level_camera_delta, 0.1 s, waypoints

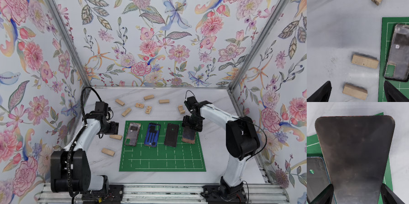R 231 841 484, -3 100 9, 96 5 -28, 71. L -251 790 438, -1 95 30, 100 1 1, 84. Camera 897, 0 77 64, 100 0 0

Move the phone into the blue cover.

R490481505501500500496 L500500500500500500501
